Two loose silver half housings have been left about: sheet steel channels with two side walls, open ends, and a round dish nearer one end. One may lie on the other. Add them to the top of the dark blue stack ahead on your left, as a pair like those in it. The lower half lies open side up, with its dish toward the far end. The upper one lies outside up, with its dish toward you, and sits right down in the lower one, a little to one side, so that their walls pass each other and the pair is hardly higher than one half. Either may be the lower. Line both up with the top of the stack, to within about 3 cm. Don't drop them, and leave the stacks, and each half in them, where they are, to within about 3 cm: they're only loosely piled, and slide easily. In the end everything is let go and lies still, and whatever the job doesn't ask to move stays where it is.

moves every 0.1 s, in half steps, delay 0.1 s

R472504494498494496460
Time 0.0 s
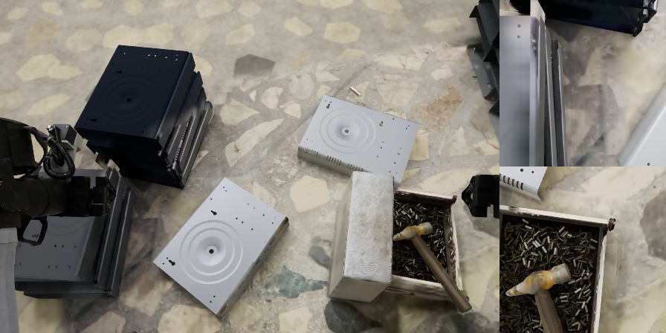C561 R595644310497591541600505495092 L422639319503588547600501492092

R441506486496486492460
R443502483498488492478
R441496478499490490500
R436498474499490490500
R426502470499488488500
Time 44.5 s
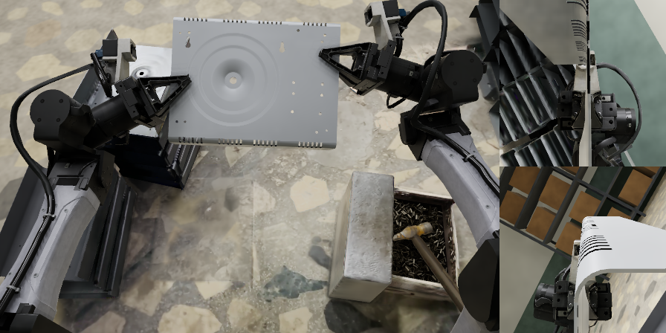C561 R521601357406475521487587548009 L470597349589485542509413451003

R498502496502500498524 L498494500
R496514498 L498486494
R496514498 L498486494
R496514498 L498488494
R496514498 L498488494
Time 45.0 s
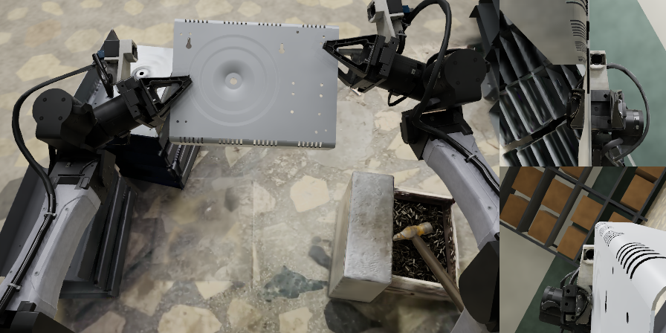C561 R522599357406473521487586549039 L470598350589485543509413452003

R520522493 L498490494
R541530487 L500492494
R567536482494496496500 L500492494
R585538485490496497500 L500494494
R577536487486496497500 L500494494
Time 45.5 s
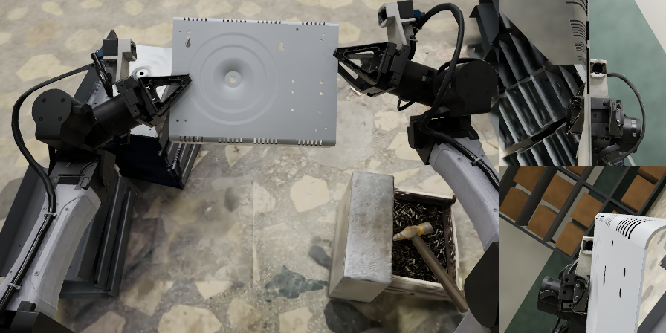C561 R528601354406473520488583555039 L470598349589485543509414451003

R576534493482500499500 L500494494
R578532497480506501500 L500494494
R576530501480508503500 L500496494
R579518513482514505500 L480492507498490498498
R582510525484520505500 L461490520494480494498
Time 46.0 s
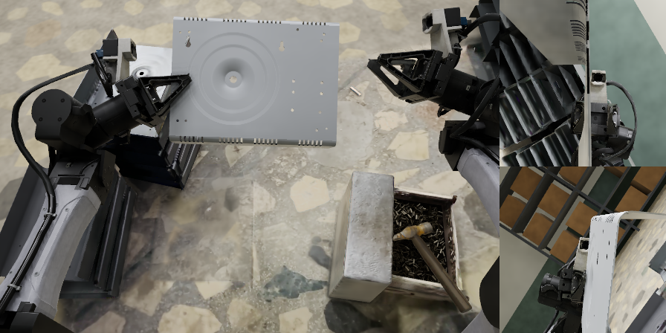C561 R543602353407472525490583555039 L470597349589485543509413451003

R563510522486516505500 L461492522494480494498
R539510516490510505500 L442492538494470492498
R519512511492506504500 L431496544489464491498
R511514511492504504500 L440496538491470491498
R511514511492504504500 L434494540493464490498
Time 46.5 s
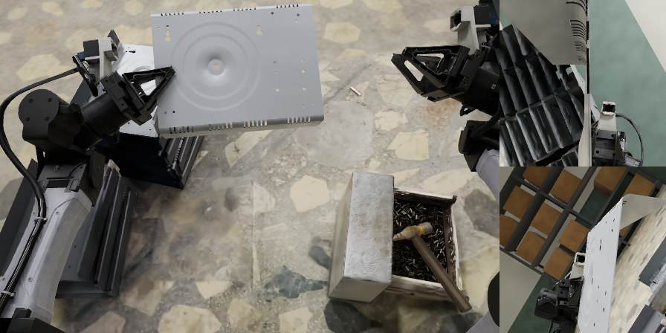C561 R552602355409473532494584554039 L461597354581484557513410457003

R511516511492504504500 L428496540491460489498
R511516511492502504500 L442496530493468490498
R509514509492502502500 L434498532493464490498
R506510508494502502500 L428502532493460488498
R504510508 L420506535491456487498
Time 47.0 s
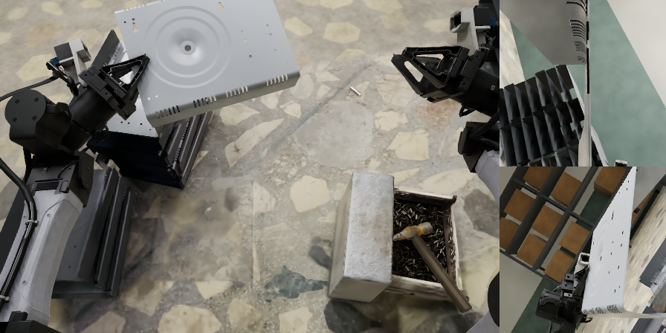C561 R552602355410472533493585552039 L449596361565484574516408465003

R504506506 L414510535491450485498
R504504504 L414518533489448483498
R504504504 L416520529489448483498
R502504504 L415522523489448483498
R500504502 L417522517491448483498
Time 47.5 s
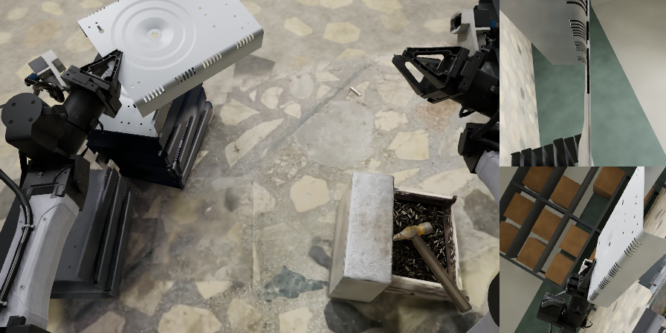C561 R553603355410472534493585552039 L434599368537485592517404478003

R500504502 L419524511491448483498
L420524507493450482498
L426530504493450482498
L434532502493454482498
L454522497495466486498
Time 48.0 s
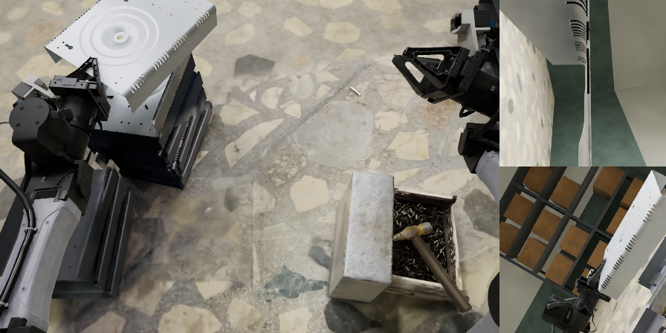C561 R553603356410472534493585551039 L418606371502491600513401491003

L468522496497472488498
L480520497499476490498
L486522497499480490498
L488518499500484492498
L490516499502486492498
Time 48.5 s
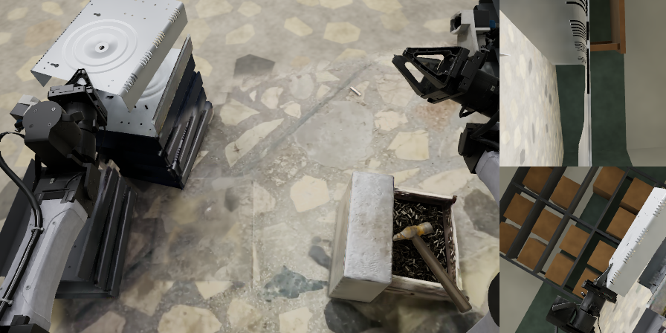C561 R553603356410472534493586551039 L410612370480497598508400498003

L496516500502490494498
L500520504500492494498
L500520506500494494498
L500520506500494494498
L502524508500496494498
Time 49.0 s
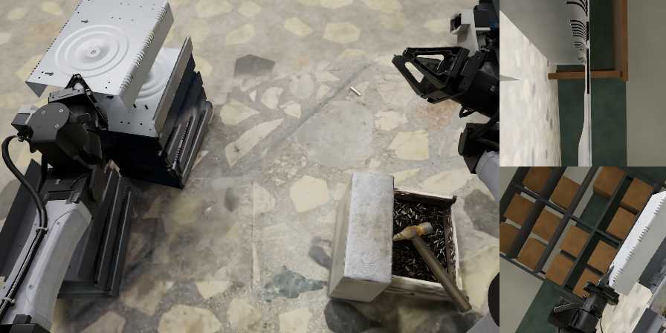C561 R553603356410472534493586551039 L407614368469498595505400499003

L507524510
L509518511
L513514513
L515514513500506500498
L515514513500508500498
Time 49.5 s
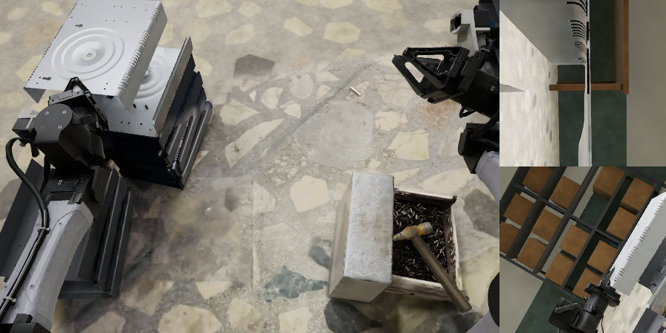C561 R553603356410472534493586551039 L405615367465499594503400500003

L515514515500508500498
L513518515498508500498
L513518511496506500498
L510512507496506500498
L508504504
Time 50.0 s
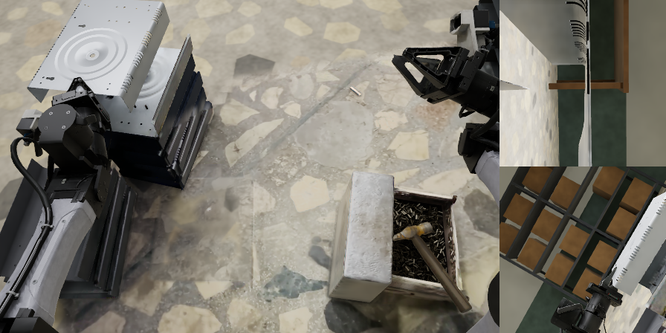C561 R553603356410472534493586551039 L406617369466498594503400500003

L504498502
hold
hold
hold
hold
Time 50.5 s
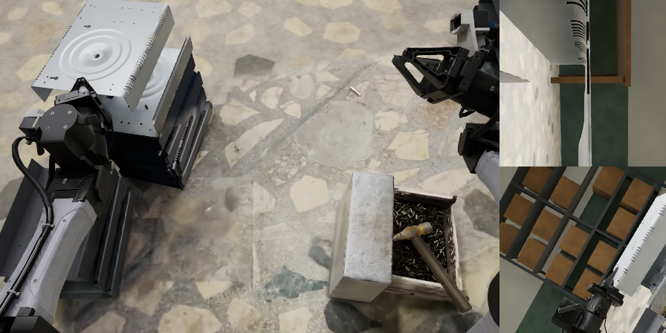C561 R553603356410472534493586551039 L407618369468499595503400500003

L498496500
L498496500
L506502498
L514508497
L518526497502498502498
L518544497
L504564496496496504498
L496572496494494504498
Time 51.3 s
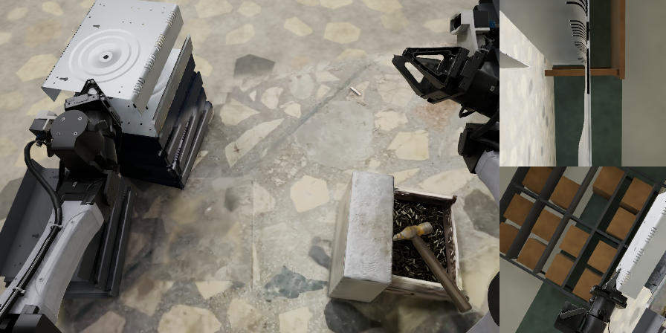C561 R553603356410472534493586551039 L411620369470496595503400497003

L492562498494494502498
L492554498494494502498
L492542496498494504498
L492536496500494504498
L492534496498494502498
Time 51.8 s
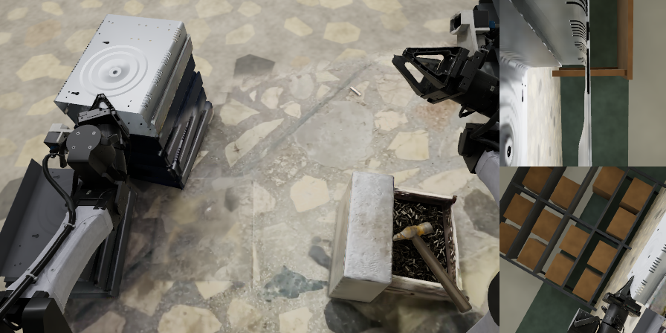C561 R553603356410472534493586551039 L411630369470497595503400498003

L494532496496494502498
L494530496496496502498
L494526496498496504498
L494526496
L494528496496496502498
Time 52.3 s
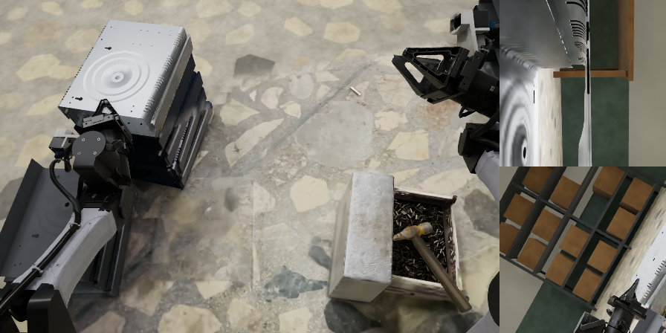C561 R553603356410472534493586551039 L411634369470497595503400498003

L494524496496496502498
L494516496496496504498
L494510496
L494508496
L494508496
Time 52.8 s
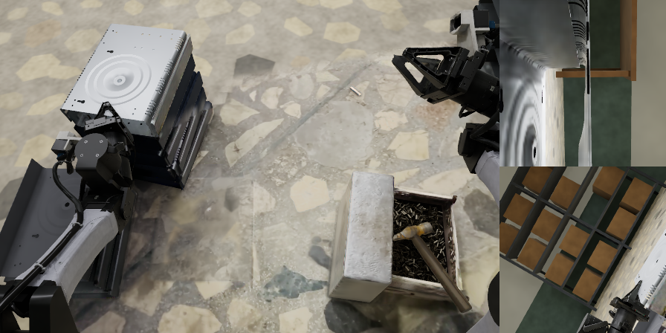C561 R553603356410472534493586551039 L411636369470498595503400499003

L494508496
L494508496
L496508498
L496504498
hold
hold
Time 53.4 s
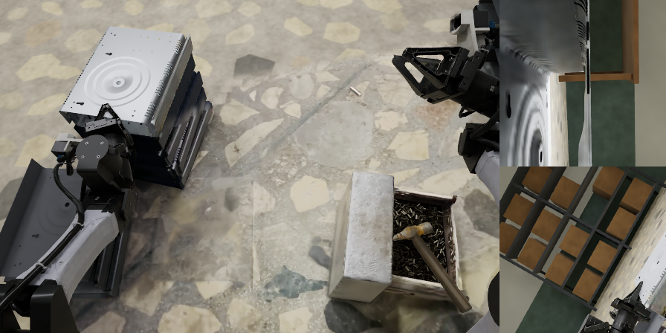C561 R553603356410472534493586551039 L410637369468498595505400500003

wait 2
L500500500500500498540
L500500500500500498540
L500508500496500498534
L500512500494500500513
L500510500496500500506
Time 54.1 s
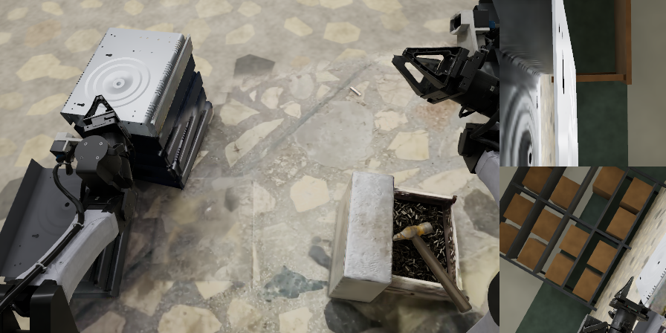C561 R553603356410472534493586551039 L410636369468496595505400497050

L500508500
L500506500
L500508500
L507510484
L512514467496500500500
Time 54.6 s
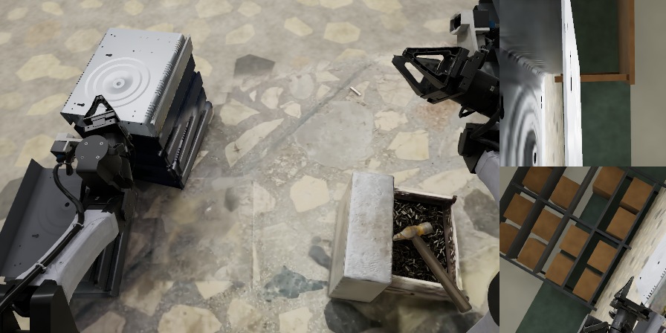C561 R553603356410472534493586551039 L410636368468497595505400498053

L521518443
L524522428
L525524422
L522526427
L516526437
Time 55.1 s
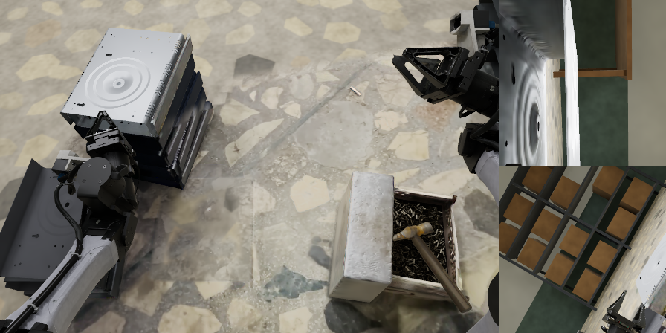C561 R553603356410472534493586551039 L415636356469496595504400497053

L509526455494498500500
L508526463494498500500
L508528469494498502500
L508526471494498502500
L507528476492498502500
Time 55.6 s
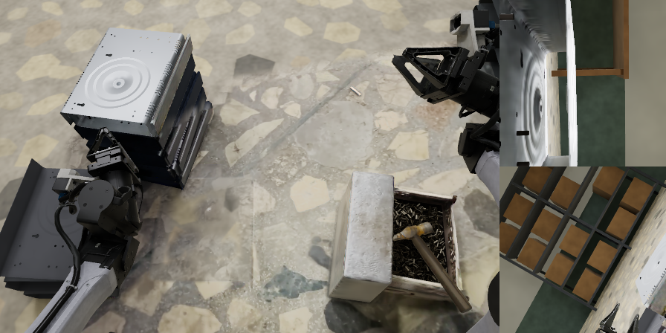C561 R553603356410472534493586551039 L418636347469496595504400497053

L505526480492498502500
L505526482492498502500
L505528484494498502500
L505528484494500502500
L503528486492500502500
